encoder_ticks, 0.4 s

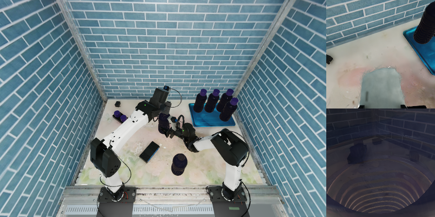R joints 38 112 47 57 -13 -2, 381 40 129, 62 77 -14, 78 -63 -1, 73. L joints -35 99 100 -39 -11 -8, 420 44 289, 73 -29 -62, -38 -93 0, 34. Camera -115 70 882, 65 -2 -76, -1 -100 2
2478,3318,2584,2692,1900,2024,73,1644,3178,3182,1599,1919,1957,34

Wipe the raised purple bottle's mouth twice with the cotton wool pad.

2477,3318,2584,2693,1896,2022,33,1645,3177,3180,1593,1924,1955,0
